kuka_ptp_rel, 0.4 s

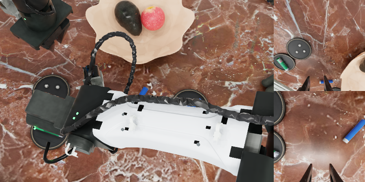R joints 71 119 90 -56 16 60, 175 75 58, 28 0 -96, 18 -98 6, 30. L joints -20 108 92 -75 0 -75, 329 180 130, -2 0 -100, 82 -57 -1, 23. Camera 4 2 718, 35 1 -94, 1 -100 -1

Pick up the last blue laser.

R: PTP_REL {A1 -7.24, A2 4.45, A3 6.16, A4 -8.72, A5 4.09, A6 22.66}
R: GRIP(30.1)
L: GRIP(23.3)
